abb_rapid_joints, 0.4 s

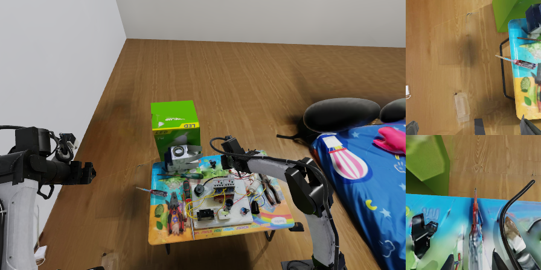R joints 32 125 87 -16 16 19, 484 -117 52, 63 9 -77, 14 -99 -1, 32. L joints 11 77 99 -84 7 12, 277 409 315, 48 -1 -88, -3 -100 0, 92. Camera -106 27 887, 67 -3 -74, -6 -100 -2
T_ROB_R: MoveAbsJ [32.3,124.5,87.2,-15.8,15.7,19.0], vmax, fine, tool0;
T_ROB_R: g_MoveTo 32.1;
T_ROB_L: MoveAbsJ [11.4,77.4,99.3,-84.3,6.8,12.1], vmax, fine, tool0;
T_ROB_L: g_MoveTo 91.8;

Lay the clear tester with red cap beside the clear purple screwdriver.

T_ROB_R: MoveAbsJ [31.9,126.7,85.2,-11.3,15.5,19.1], vmax, fine, tool0;
T_ROB_R: g_MoveTo 31.2;
